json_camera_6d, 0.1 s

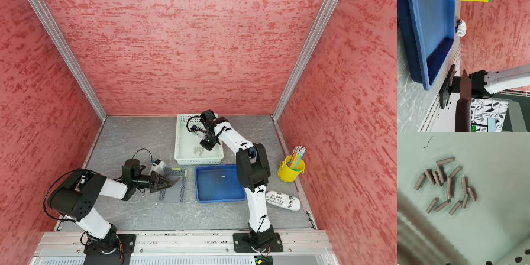R 48 69 983, -12 41 90, 58 -71 40, 24. L -127 233 828, 99 12 8, 14 -65 -75, 9. Camera 888, 0 -64 -77
{"right": {"position": [0.048, 0.069, 0.983], "rotation": [-0.807, -0.570, 0.152, 0.577, -0.710, 0.404], "gripper": 0.024}, "left": {"position": [-0.127, 0.233, 0.828], "rotation": [0.036, -0.754, 0.656, 0.136, -0.647, -0.751], "gripper": 0.009}}

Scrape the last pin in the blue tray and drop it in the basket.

{"right": {"position": [0.083, 0.077, 0.914], "rotation": [-0.856, -0.491, 0.161, 0.507, -0.740, 0.442], "gripper": 0.024}, "left": {"position": [-0.127, 0.233, 0.828], "rotation": [0.037, -0.754, 0.656, 0.135, -0.646, -0.751], "gripper": 0.000}}
